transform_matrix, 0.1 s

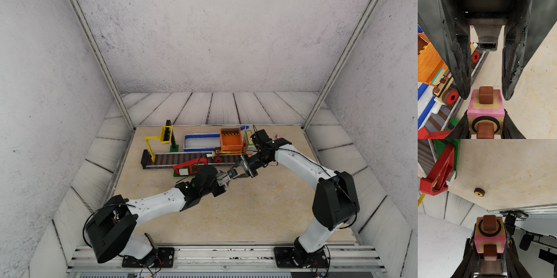R 282 -43 184, -14 78 -61, -82 -44 -37, 34. L 279 -15 157, 57 -64 -51, -82 -44 -36, 31. Camera -125 54 880, 66 1 -75, 0 -100 -1
right matrix: 0.553 -0.821 -0.143 0.282 -0.447 -0.437 0.780 -0.043 -0.703 -0.368 -0.609 0.184; gripper: 0.034
left matrix: -0.006 -0.820 0.573 0.279 -0.628 -0.443 -0.640 -0.015 0.778 -0.364 -0.512 0.157; gripper: 0.031

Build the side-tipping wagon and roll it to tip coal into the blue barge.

right matrix: 0.552 -0.821 -0.145 0.284 -0.447 -0.439 0.779 -0.054 -0.703 -0.366 -0.610 0.193; gripper: 0.035
left gripper: 0.000
